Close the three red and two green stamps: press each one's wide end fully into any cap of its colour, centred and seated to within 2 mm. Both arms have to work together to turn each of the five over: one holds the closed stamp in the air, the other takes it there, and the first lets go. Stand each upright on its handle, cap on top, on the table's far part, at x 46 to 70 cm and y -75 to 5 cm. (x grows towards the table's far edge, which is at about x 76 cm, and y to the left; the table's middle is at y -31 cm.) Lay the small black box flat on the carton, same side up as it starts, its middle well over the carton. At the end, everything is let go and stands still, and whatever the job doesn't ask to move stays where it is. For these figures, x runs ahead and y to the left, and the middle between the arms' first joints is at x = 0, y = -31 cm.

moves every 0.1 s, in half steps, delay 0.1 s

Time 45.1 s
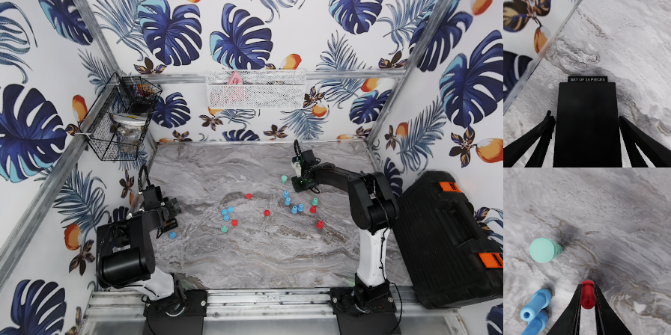C551 R547716397491592537596498529017 L403712366473580554589499546092

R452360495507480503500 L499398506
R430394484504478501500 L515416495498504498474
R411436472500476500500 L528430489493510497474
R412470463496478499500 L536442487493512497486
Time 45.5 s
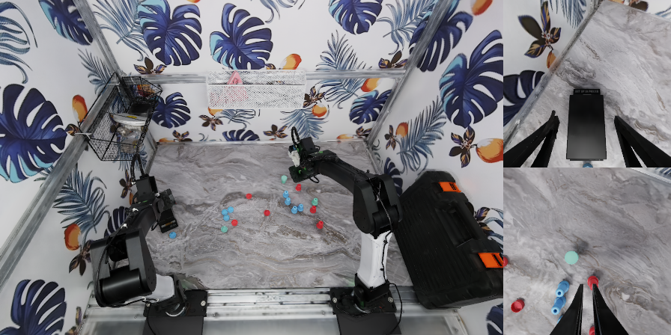C551 R542701400488591540594498534013 L402698368472577557589498546080

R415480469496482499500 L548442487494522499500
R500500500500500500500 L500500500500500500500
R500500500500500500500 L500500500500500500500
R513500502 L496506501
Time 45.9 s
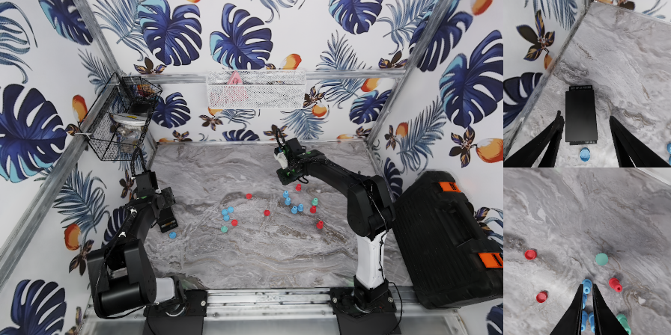C551 R529699395483591537590498544013 L406693367476579556591499541066

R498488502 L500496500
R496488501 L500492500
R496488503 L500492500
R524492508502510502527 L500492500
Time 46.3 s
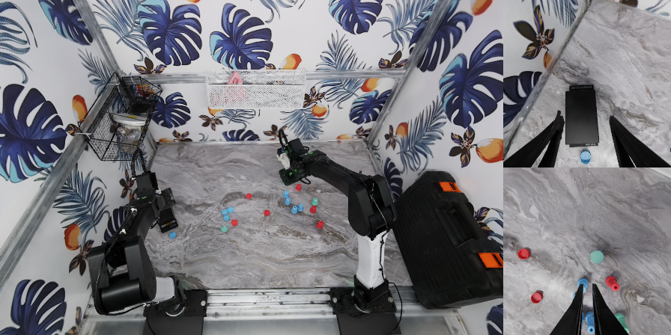C551 R531700395484592537590498543013 L406694367476580556591499541066

R551496513502520502527 L500492500
R568504514502522502515 L500492500
R575502519504522501500 L500492500
R563490521509518502500 L500492500
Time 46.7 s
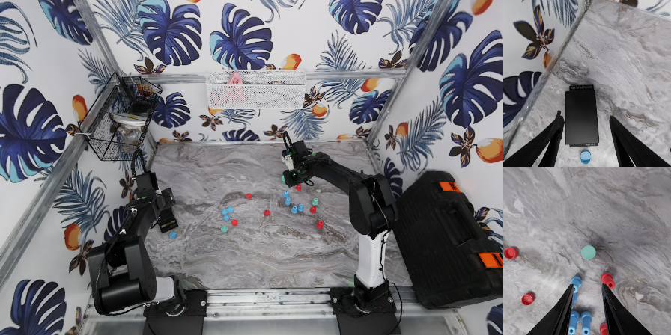C551 R538704395487593535593499537039 L406694367476580556591499541066

R544480520511514504500 L500492500
R528470517513510504500 L500492500
R515472516513506504500 L500494500
R506476513513504504500 L500494500
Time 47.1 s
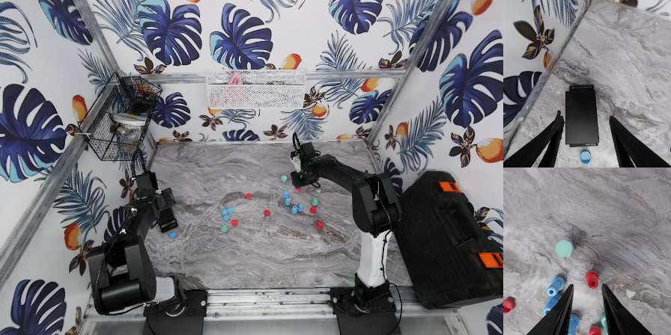C551 R545708396489593535595499532039 L406694367476579556591499541066

R504480511511504502500 L500494500
R504484511509504502500 L500496500
R504478511509504502500 L500496500
R504486509509504502500 L500496500
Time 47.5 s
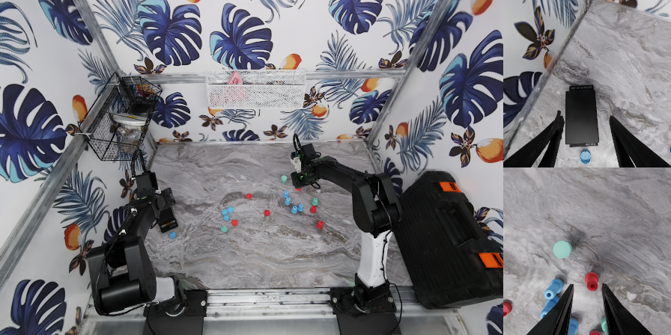C551 R545709397489592537595499531039 L406694367476579556591499541066

R506492509506504501500 L500496500
R506492509506504501500 L500496500
R506488509506504501500 L500496500
R506488509506504501500
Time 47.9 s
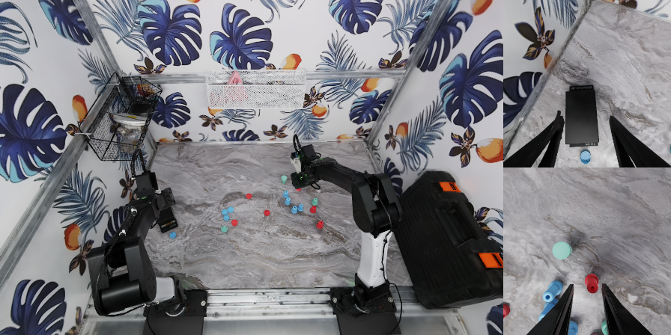C551 R545710397489592538595499531039 L406693367476579556591499541066

R505488507504504501500
R505486507504504501500
R505486507
R505486507
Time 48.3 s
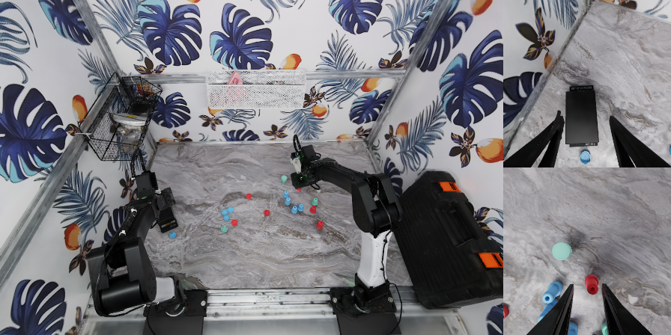C551 R545710397488592538595499531039 L406693367476579556591498542066

R507486507
R507486507
R505486505
R505486505
R505486505
R505486505
R505486505
R505486505
R505486505
R503488504
R501488504
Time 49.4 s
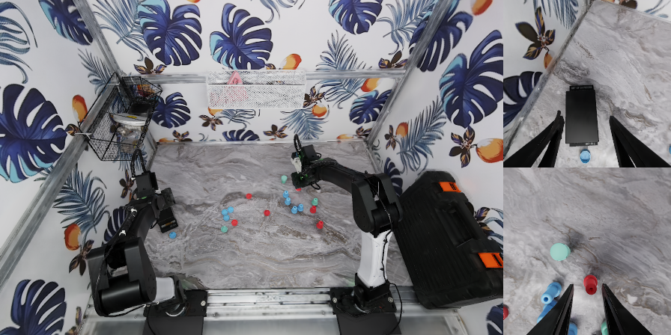C551 R545710398489592539595499530039 L406693367476579556591498542066

R500488502
R500488502
R500488502
R500488502
R500490502
R500490502
R498488502
R498488502
R498498502
R498506502
R500514502
R500520502
R500520502
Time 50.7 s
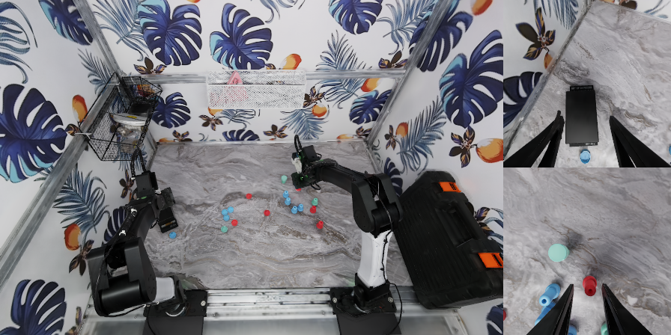C551 R546711398489591540596499529039 L406693367476579556591498542066

R498516502
R498520502
R498526500
R500528500
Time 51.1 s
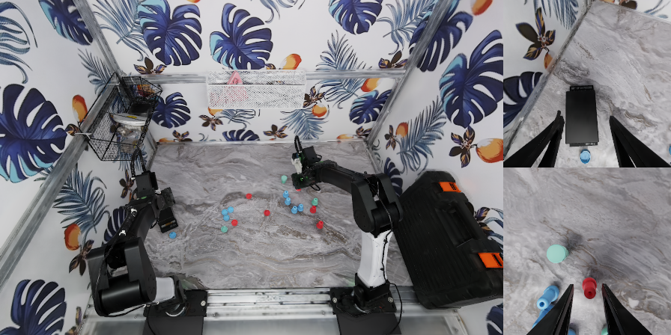C551 R546711398488591541596499529039 L406693367476579556591498542066

R500532498
R500532498
R500530498
R501530496
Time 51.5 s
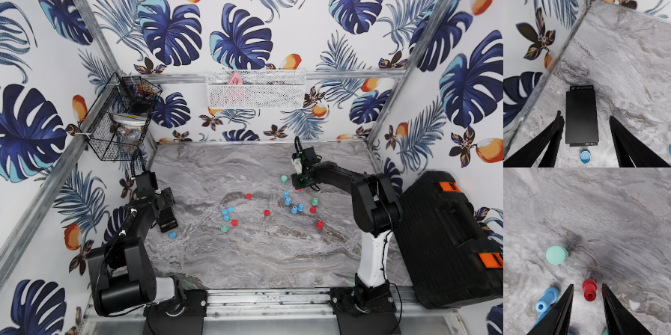C551 R546712399488590542596499529039 L406693367476579556591498542066

R501528496
R501528496
R501528496
R501526496
R501528496
R501528496495500497500
R501528496
R501528496493500497500
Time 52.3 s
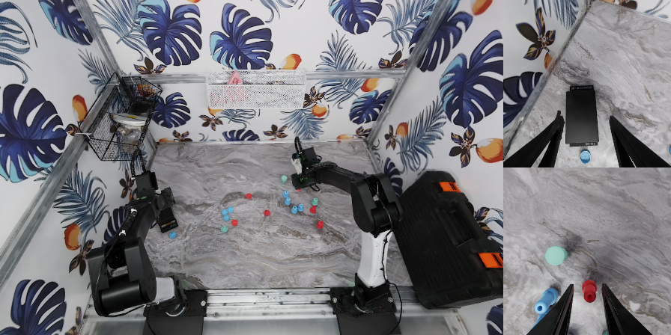C551 R546712399488590543596499529039 L406693367476579556591498542066

R499526494493498497500
R499526494493498497500
R499526496493498497500
R499526496493498497500
R499526494493498497500
R499524496
R499522496
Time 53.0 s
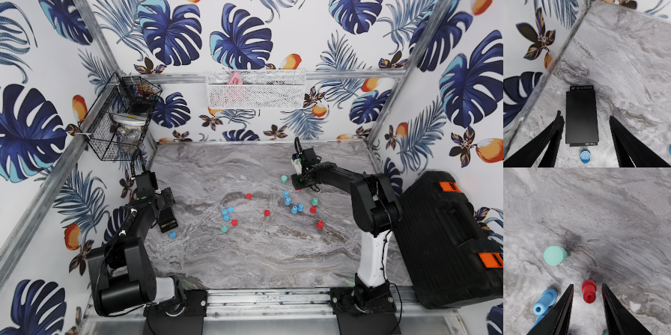C551 R546712399488590542596499529039 L406693367476579556591498542066

R499522496
R499522496
R499522496
R499522496
R499520496
R500510498
hold
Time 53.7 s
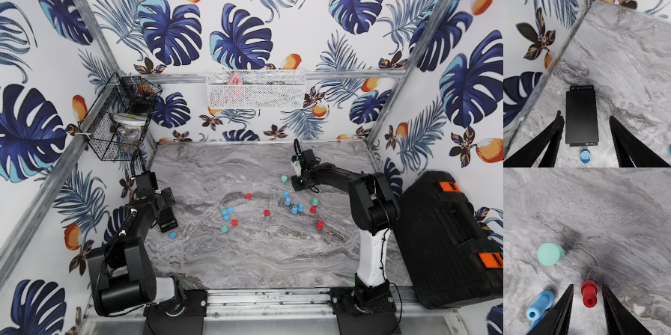C551 R546716398489591540596499529040 L406693367476579556591498542066

hold
hold
hold
hold
hold
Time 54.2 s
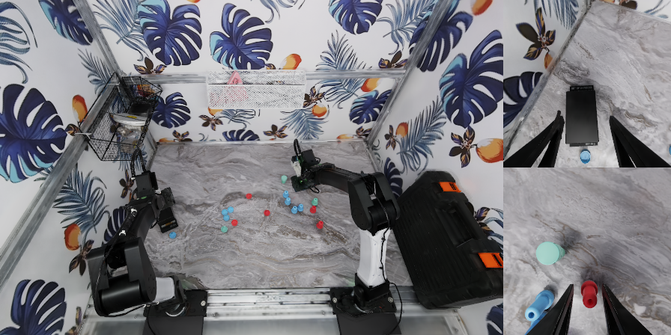C551 R546716398489591540596499529040 L406693367476579556591498542066

hold
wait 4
R500504498 L508494499
R501508496 L514488499
R501510496 L528472497500506500500
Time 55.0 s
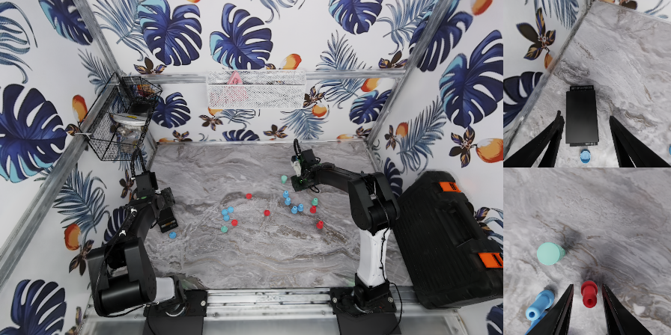C551 R546715398489591540596498530040 L406693367475579556591498542066

R503512495 L542462494498512498500
R504512497500500502470 L553454490496522499500
R503512495500500502470 L559454487492532499500
R503512495500502500484 L562460484489540498500
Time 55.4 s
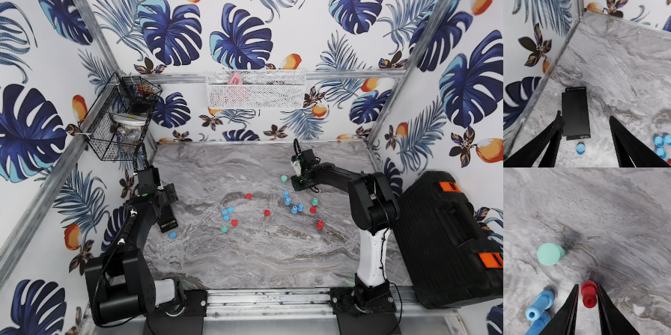C551 R546715399489591540595498530026 L411686368478578559593498538066

R503512493498502500494 L566466482486544499500
R503512493498502500494 L562476482486546499500
R503512493498500500494 L560482483486548499500
R503512493498500500504 L546492483487540498500
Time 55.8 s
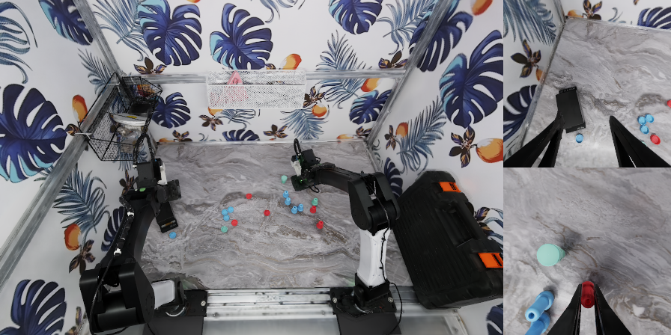C551 R546715399489591541595498530016 L419676367488579561598500519066

R503512493 L538498487489534496500
R503498493 L528504489491524496500
R503484493 L523506492493516497500
R502454491498498500500 L517508495495512497500
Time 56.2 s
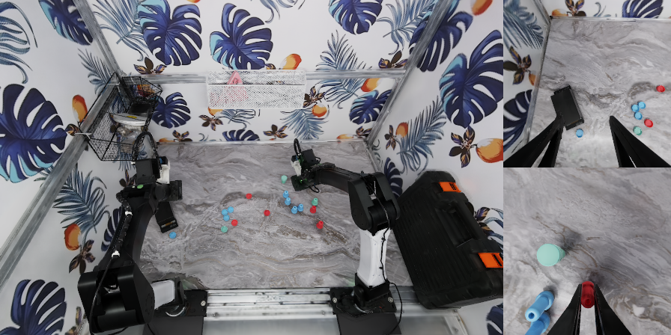C551 R546715399489591541595498530016 L423674366496581559600500507066

R502426491498496500500 L513508495495510497500
R503412495500494502500 L514508497497508496500
R483396495505490503500 L512506498497508496500
R463396488505486503500 L512506498497508496500
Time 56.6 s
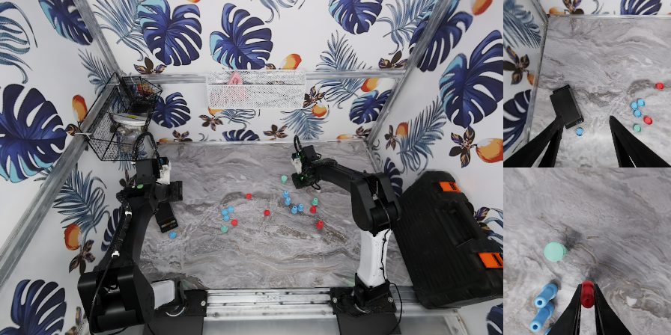C551 R546710398489592538595498531016 L423675366497581558600500506066

R456414484502484502500 L512506500497508496500
R435440477500482502500 L510506500497506496500
R419462470500482502500 L510506500499506496500
R413474471500482502500 L510506500497506496500
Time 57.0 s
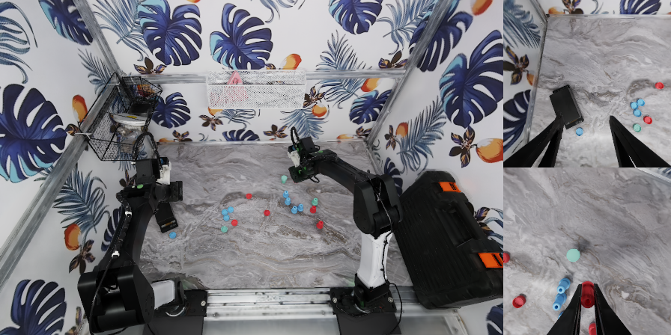C551 R540700398487591539593497537017 L423675366497581558600500505066

R410480476500484502500 L510506500497506496500
R409486482500486502500 L510506500497506496500
R416496483498488502500 L510506500498506498500
R415502479496488501500 L510506500497506496500
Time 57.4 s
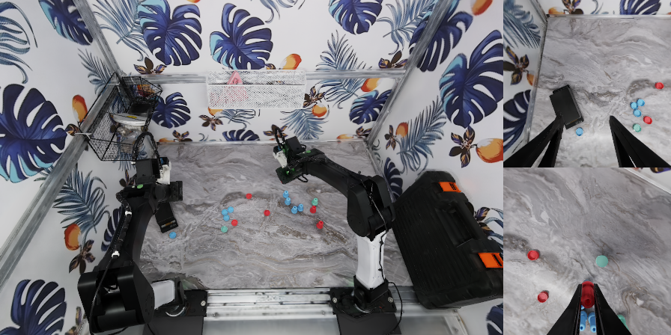C551 R526696395482590539588498547017 L424675366497581558600500505066

R415502479496490501500 L510506500498506498500
R417498481498490500500 L510506500498506498500
R415498479498490500500 L508506499
R415498479498490500500 L508506499
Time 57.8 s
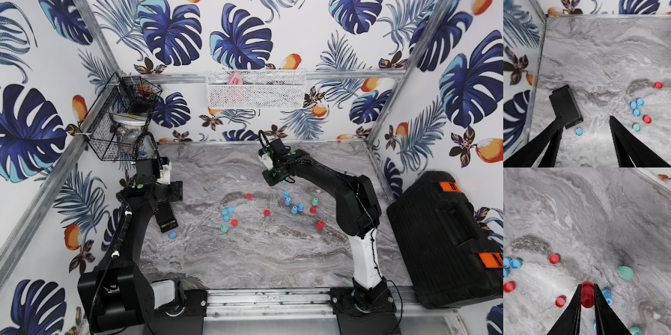C551 R512697392478591536583498555017 L424675366497581558600500504066

R419500482498492500500 L508506499
R419508480498492498500 L508506501
R423514480498492498500 L508506501
R427518481498492498500 L508506501
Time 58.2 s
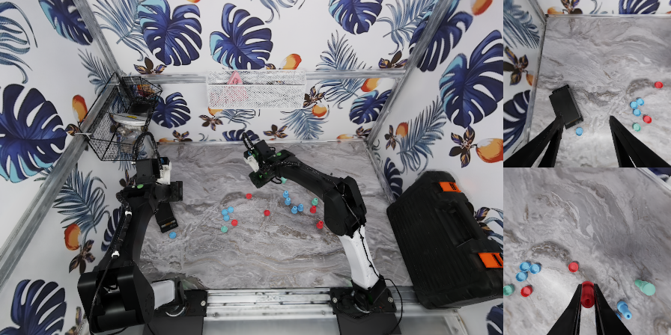C551 R498697390475590535579499561017 L424675366497581558600500504066

R454516484 L508506501
R476524490498498498500 L508506501
R491530494 L506506499
R491534498500500500500 L504506499
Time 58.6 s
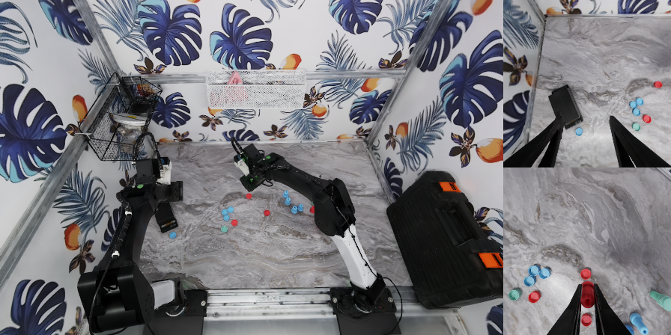C551 R490700388474591533576499565017 L424675366498581558600500503066

R491542498 L502506500
R491542498 L502506500
R492536499 L502506500
R492530499 L500506500
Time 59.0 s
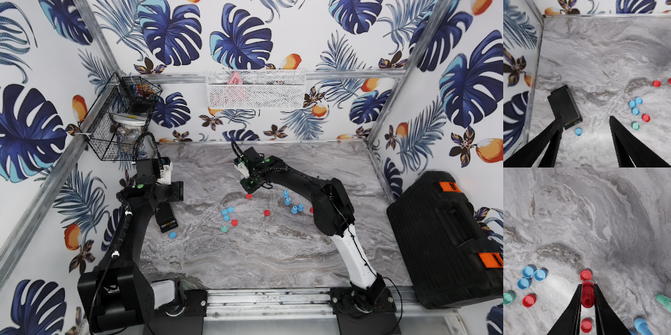C551 R490704388474591532576499565017 L425675366499581558600500502066

R492520499 L500506500
R492522499 L500506500
R492524499 L500506500
R493528497 L500506500
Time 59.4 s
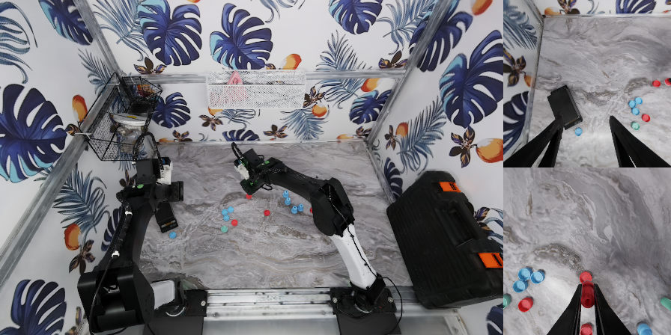C551 R490706388474591533576499565017 L425675366499581558600500502066

R495526495 L500504500
R495518495
R493512497
R493510497
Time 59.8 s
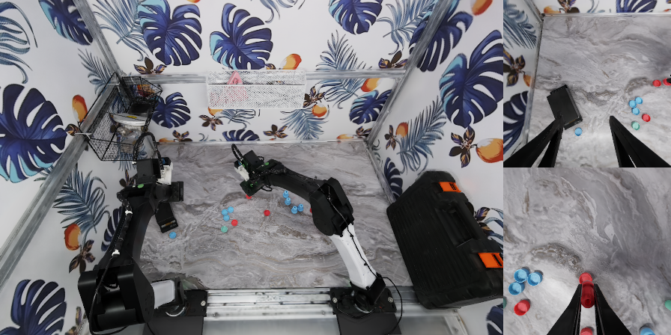C551 R490708388474591533576499565017 L425675366499582558600499502066

R493510497
R493512497
R495510497
R493510497
R495510497
R493510497
R493510497
R495510497
R495510497
R495510497
R495510497
R493510497
R495510497
R495510495
R495510495
R495510495
R495510495
R495510495
R495510495
R495510495
R495510497
R495508497
R495504497
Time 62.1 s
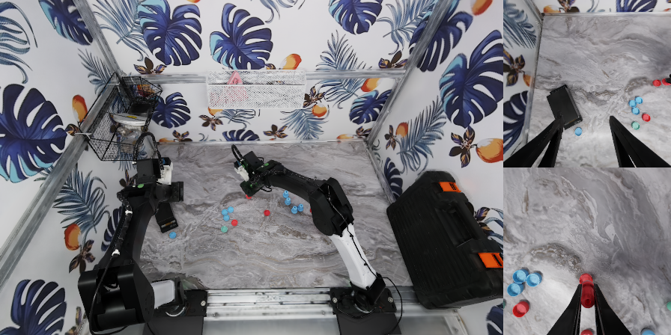C551 R490709388474591533576499565016 L425675366499582557600499502066

R498504498
R498504498
R498504498
R496508499498500500490
R492510501
R492514501
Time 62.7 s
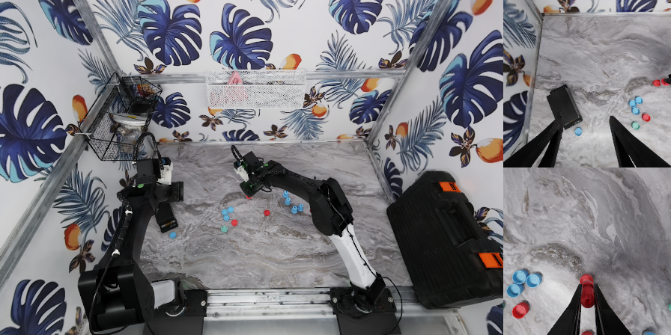C551 R489710388474591532576499565016 L425675366499582557600499502066

R492512503
R491506504
R491504506
R492508503
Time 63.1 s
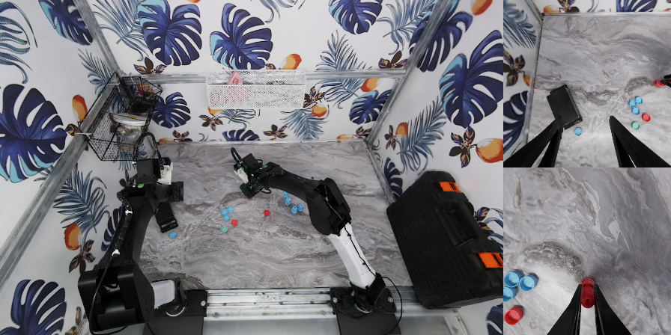C551 R489713388475591531576498565016 L425675366499582557600499502066

R494516501
R499524494
R502526491
R508532486
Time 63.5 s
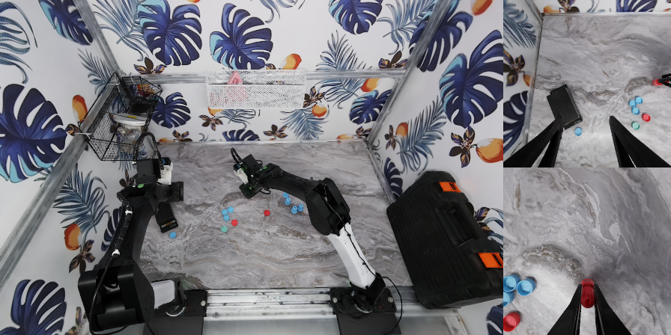C551 R489714389474591533576498565016 L425675366499582557600499502066

R511534484
R516544477495500495490
R520554474493502493490
R520554474490500492490
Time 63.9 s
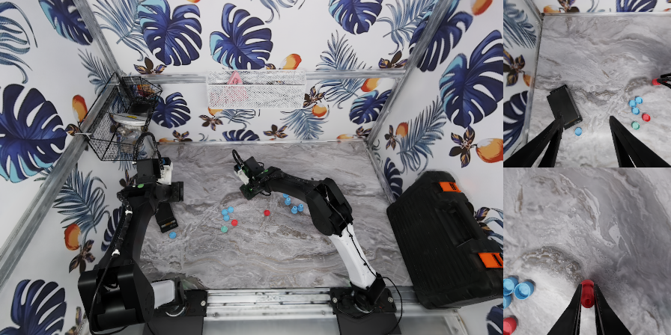C551 R488715389471588536576498565016 L425675366499582557600499502066

R521554472488500490490
R515532481486500488504
R508510488486500488500
R510510488486500488500
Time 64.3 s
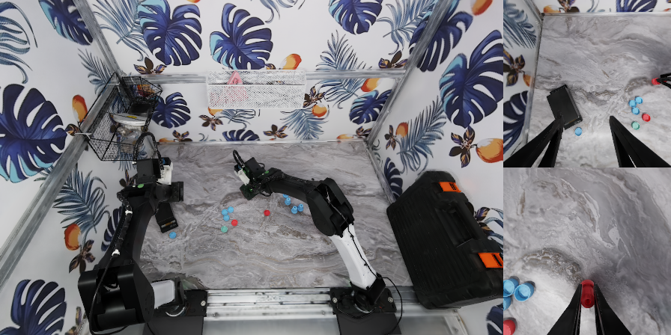C551 R488714390469587538576498565016 L425675366499582557600499502066

R510510486488500490500
R511510484490500492521
R510510486491500494521
R508510488493500495514
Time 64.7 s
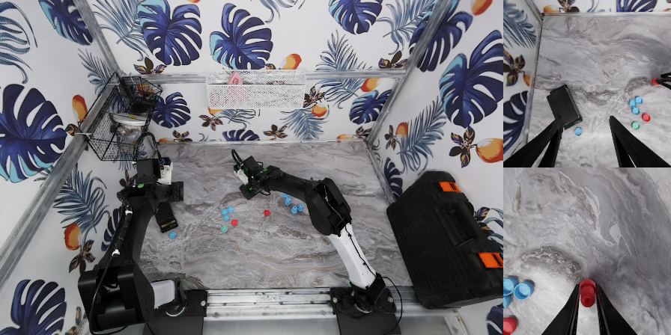C551 R488715389472590535576498565029 L425675366499582557600499502066

R503502493
R501496496
R501494496
R502496498
R502496498
R502496498
R501496496
R502496498
R502494498
R502496498
R500496498
R500494498
R500494498
R500494498
R500494498
R500494498
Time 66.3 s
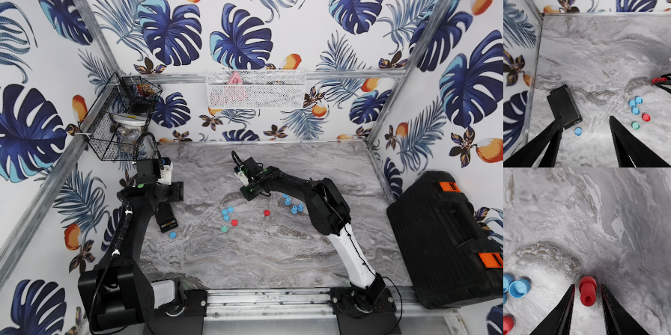C551 R489717388474591533576498565036 L425675366499582557600499502066

R500494500
R498494500
R498492500
R498492500
R498492500
R498492500
R498492500
R498492500
R498492502
R498492502
R498492502
R498492502
R495492507
R492492512
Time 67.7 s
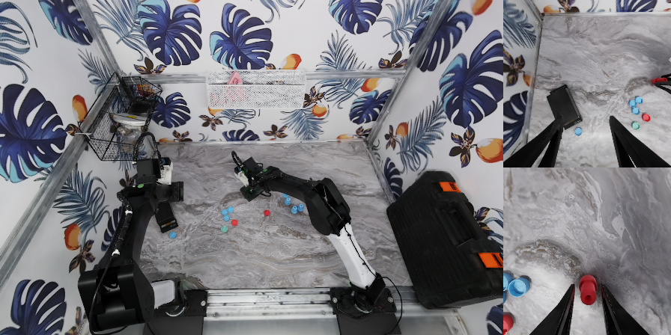C551 R490717388474591532576498565036 L425675366499582557600499502066

R490494512
R493504507
R500510502
R502510500
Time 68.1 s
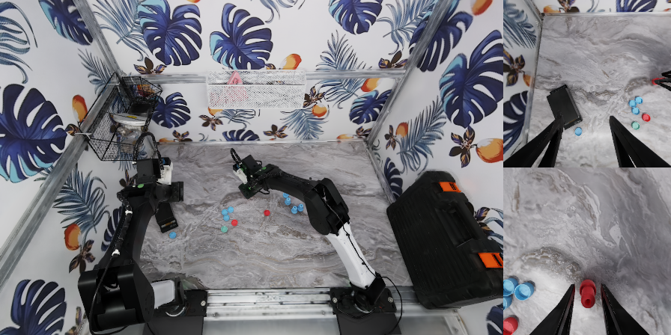C551 R488715390473590534576498565036 L425675366499582557600499502066

R502506500
hold
hold
hold
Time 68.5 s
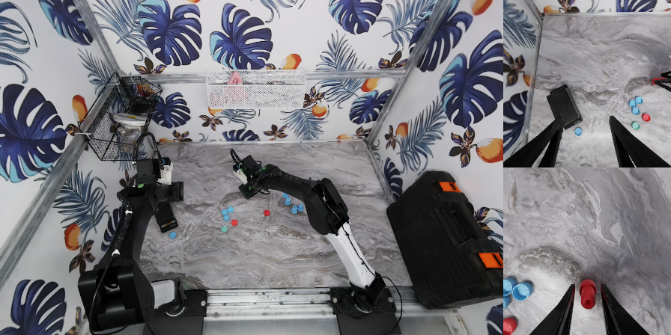C551 R488715389474591533576498565036 L425675366499582557600499502066

hold
R500504500500502500474 L508500501497496492500
R502504500500502500474 L519500503492494487500
R502502500500502500485 L542496508483490475500
R500502500498500500494 L563496509475488466500
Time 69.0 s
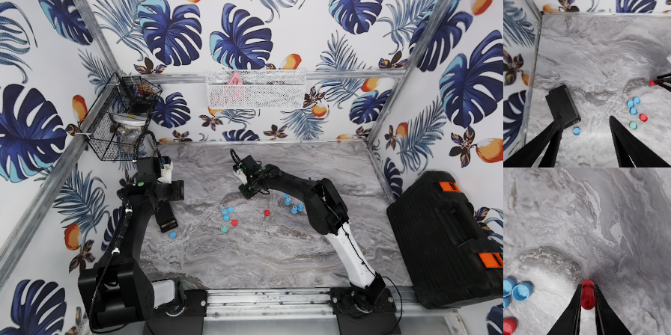C551 R488716390474591533576498565017 L426675367501583556600497503066

R500502500498500500494 L576498506468484461500
R500502500500500500494 L584502501464480458500
R502502500500500500504 L587504496461478456500
L586504492459478455500
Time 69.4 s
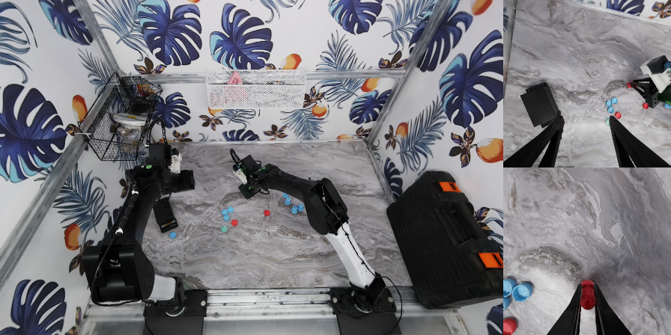C551 R488716390474591533576498565017 L438672371513587547598480509066

R502496500 L586502492459478455500
R502488498 L586502492459478455500
R504470497499504508500 L586500492459478455500
R504450497499506514500 L588500494457478455500
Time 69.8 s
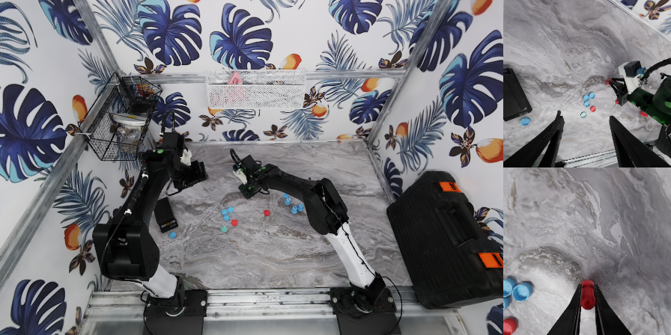C551 R488716390474591533576498565017 L449671373526589536591465520066

R507430495496510531500 L588498494457478455500
R511412492496514545500 L589496496458478457500
R515394495498516555500 L588496494457480455500
R513384506503520562500 L589494496457480455500
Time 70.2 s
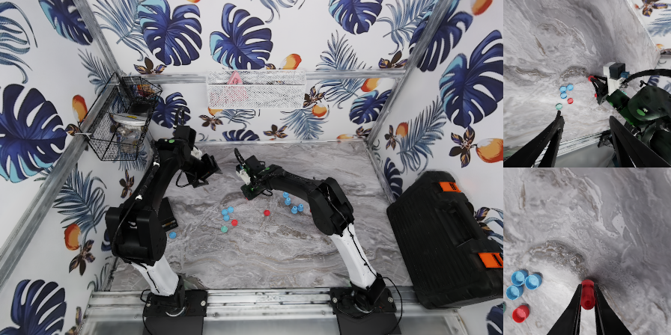C551 R490713386468590529578509562017 L464670376544586524578450537066

R509386506504518566500 L589494498457480455500
R510392500504518566500 L591492499457480455500
R511398496504516568500 L591490499457482455500
R515398495504516568500 L592488501457482455500
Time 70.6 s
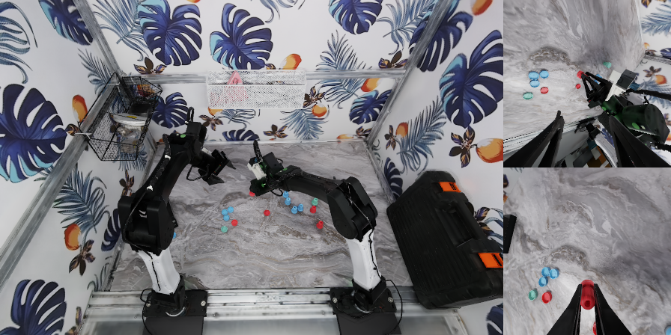C551 R495702385449580531580530552017 L478668378560579515563442552066

R519394494504516568500 L591486506459482455500
R520390496506516568500 L592484505461482454500
R524390496509516570500 L592486503461482454500
R525390493508516568500 L592486501461482454500
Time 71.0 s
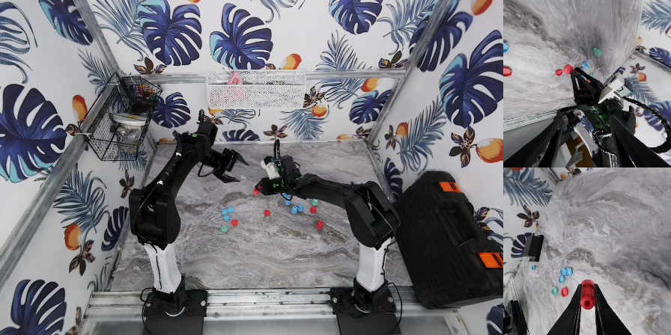C551 R500696383435568534575550543017 L489667379572569508548441565066

R527390491508516568500 L580496495459482455500
R529388491508516568500 L570502491459482457500
R530386488510516567500 L550500493467486463500
R532386488510516567500 L535484493478490469500
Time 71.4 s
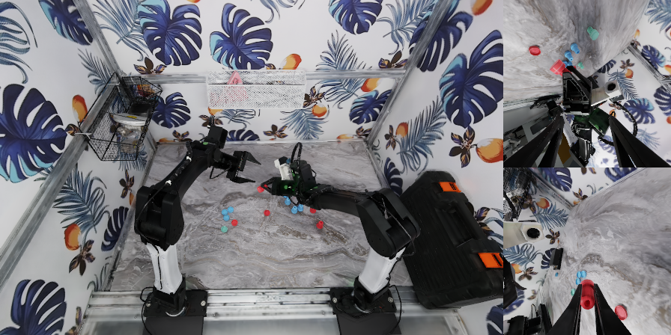C551 R506687380423548541562572531017 L503668378585553504528448580066

R536386487512516567500 L522470496492494477500
R538384485512516567500 L513470494497496484500
R539382483512516567500 L506474491498500490500
R541380480512516567500 L504480487499502494500
